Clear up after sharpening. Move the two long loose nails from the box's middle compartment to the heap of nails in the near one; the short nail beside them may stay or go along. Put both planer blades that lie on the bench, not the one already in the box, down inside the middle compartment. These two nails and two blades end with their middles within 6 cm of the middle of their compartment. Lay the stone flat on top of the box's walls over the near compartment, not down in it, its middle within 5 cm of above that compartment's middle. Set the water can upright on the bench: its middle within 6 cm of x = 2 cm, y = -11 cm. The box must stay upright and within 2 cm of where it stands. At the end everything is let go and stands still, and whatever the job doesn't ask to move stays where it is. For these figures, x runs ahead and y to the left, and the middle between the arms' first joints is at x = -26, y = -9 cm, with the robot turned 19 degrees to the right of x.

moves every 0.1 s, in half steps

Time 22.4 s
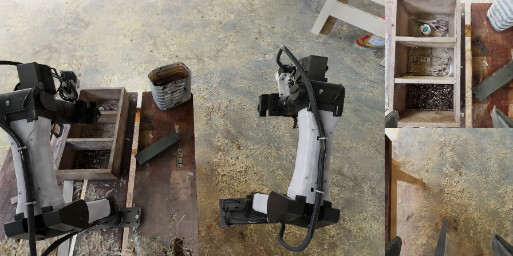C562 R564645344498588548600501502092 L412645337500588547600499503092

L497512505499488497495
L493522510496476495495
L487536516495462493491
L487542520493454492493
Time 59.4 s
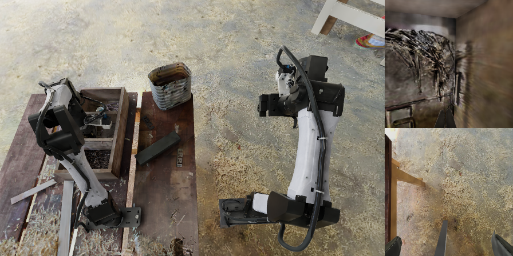C562 R564645344498588548600501502092 L395708344526589463501461408000

L495502488494502499500
L495508488492502498500
L495512488492502498500
L498514487490502497500
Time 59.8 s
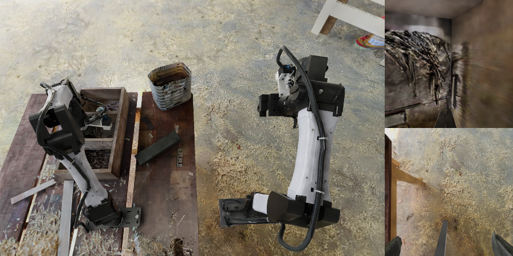C562 R564645344498588548600501502092 L395710343526588460500458409000

L497512489492502498500
L497506489
L496502491
L495502493
L495502493
L497500494
L497502494
L495502493
L495500493
L497500494
L497502494
L497502494
L497502494
L497502494
L495506488493496501500
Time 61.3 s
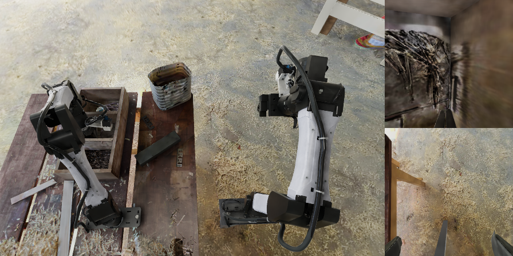C562 R564645344498588548600501502092 L395711342527587458500456410000

L494510486487490500500
L495510488488488501500
L494512495490488502500
L494510499492490503500
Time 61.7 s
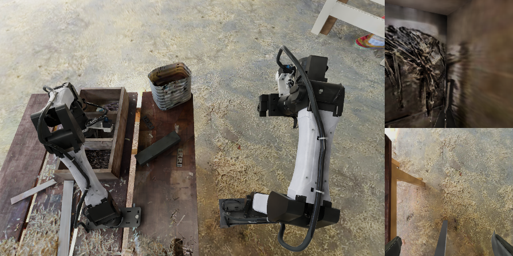C562 R564645344498588548600501502092 L395712340529584454503451413000

L494510499494492503500
L494514499495494502500
L494514499495496502500
L494514499
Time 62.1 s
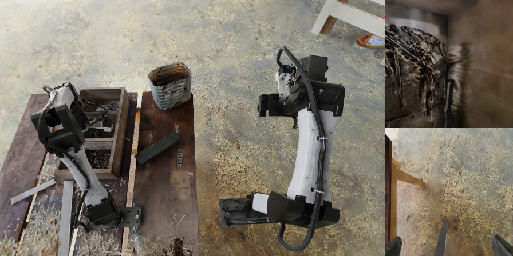C562 R564645344498588548600501502092 L395712340529583453505450413000

L494514499
L494514499
L494514499
L496514500
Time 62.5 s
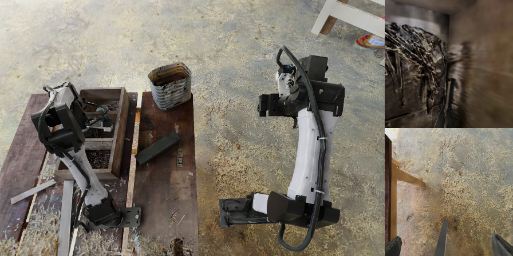C562 R564645344498588548600501502092 L395712340529583453505450414000

L496514498
L497514496
L497514496
L497514496
L497514496
L498514495
L498514495
L498514495
L498516495
L498520495496498495500
L498522499498498495500
L497522505501496494500
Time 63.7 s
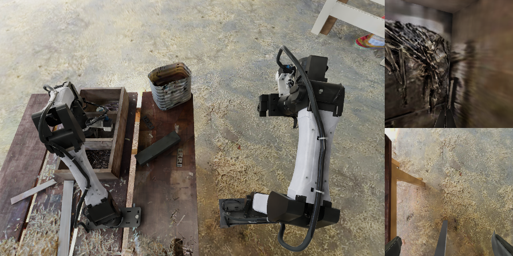C562 R564645344498588548600501502092 L395712341528584453505450414000

L497522510503496495500
L498522512505496494500
L500520513507496495500
L499518515508496493500
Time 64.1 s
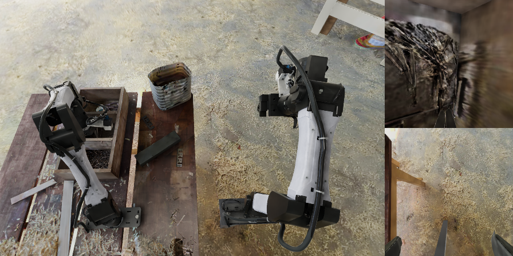C562 R564645344498588548600501502092 L394713343528585455506452412000

L502516510505498494500
L501512512505498494500
L499510511507498495500
L501506507505498494500
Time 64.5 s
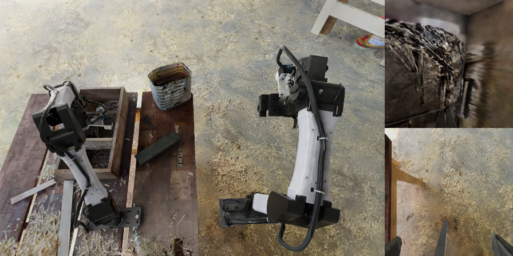C562 R564645344498588548600501502092 L394714344528586457506454412000

L501500503505498494500
L501500503505498494500
L501500503505498494500
L501500503505498494500
L501500503505498494500
L492476507512498499500
L484452514517498502500
L483448511519498503500
L486444510519498503500
